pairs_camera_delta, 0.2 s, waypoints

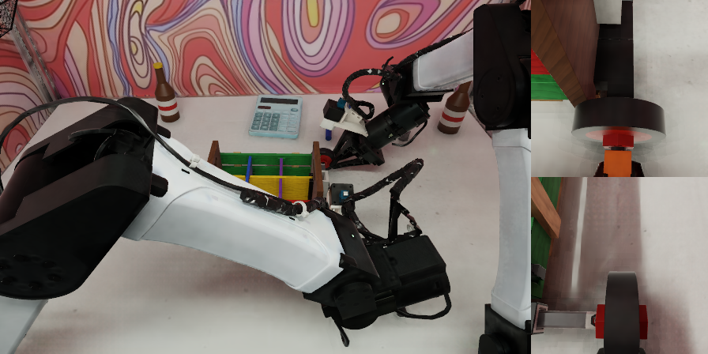R 145 -33 723, -69 50 52, 5 -69 72, 14. L 105 117 561, 6 -9 99, 100 3 -5, 14. Camera 495, -3 -74 -68

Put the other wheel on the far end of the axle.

R: position x=+0 y=+2 z=-1 rotation rx=-1.0 ry=+0.3 rz=-0.2 grip=-14 | L: position x=+0 y=+0 z=+0 grip=-14
